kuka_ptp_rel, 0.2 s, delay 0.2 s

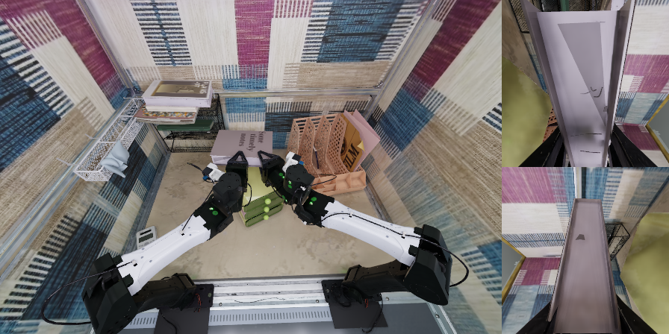R joints 48 85 66 19 20 89, 371 14 343, 88 48 -3, -2 -2 -100, 45. L joints -45 76 57 18 -38 -90, 372 87 341, 99 -12 -3, 3 0 100, 47. Camera -43 58 805, 63 -1 -78, -3 -100 -1

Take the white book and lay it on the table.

R: PTP_REL {A1 0.00, A2 -0.05, A3 0.36, A4 -0.36, A5 0.02, A6 0.07}
R: GRIP(34.6)
L: PTP_REL {A1 0.03, A2 0.02, A3 0.10, A4 -0.18, A5 0.12, A6 -0.07}
L: GRIP(37.7)
